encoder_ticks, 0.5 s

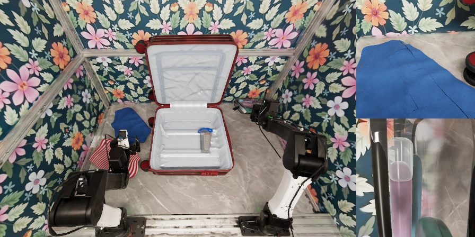R joints -11 117 81 7 -3 89, 575 -405 128, 86 -11 -51, -50 7 -86, 38. L joints 2 87 16 61 -5 5, 380 330 122, 97 11 -20, 9 -99 -10, 94. Camera -47 62 805, 63 0 -77, -1 -100 0
1928,3384,2966,2127,2015,3058,38,2074,3040,2230,2746,1993,2104,94

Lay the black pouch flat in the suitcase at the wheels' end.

1928,3169,2770,2194,1996,3055,15,2111,2885,2244,2594,2125,2258,94
